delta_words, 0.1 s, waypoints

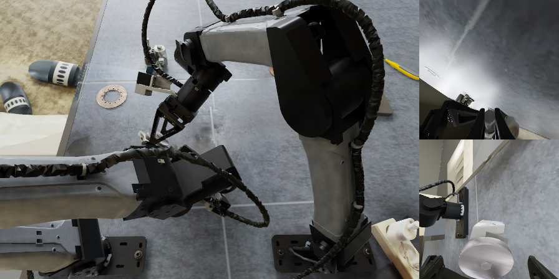R -101 460 276, -64 54 -55, 6 74 67, 93. L -50 490 220, -2 77 64, -64 48 -60, 13. Camera 554, 1 87 50, 100 -1 0

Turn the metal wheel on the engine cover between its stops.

R left 1 tipaway 1 L right 0 ccw 1 close 13
